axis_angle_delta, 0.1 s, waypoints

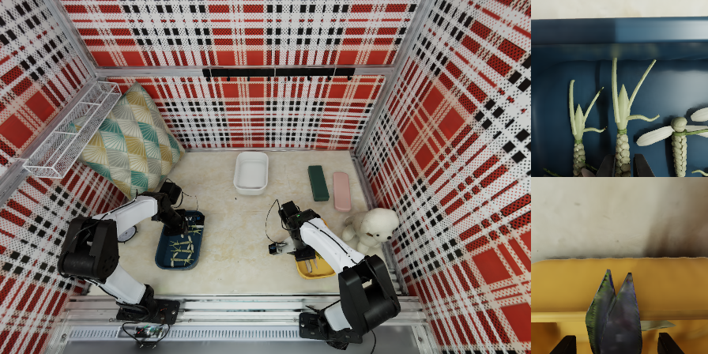R 228 -217 71, 6 -19 -98, 97 22 2, 51. L 282 256 33, 2 -19 -98, -99 -11 0, 11. Camera -72 -103 892, 61 5 -79, 8 -100 0

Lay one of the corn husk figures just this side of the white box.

right position: 0.1 0.1 0.0; rotation: 0.00 -0.48 0.88 0.8; gripper: 5.0
left position: -0.3 0.0 0.3; rotation: -0.17 0.98 0.00 0.9; gripper: 0.8
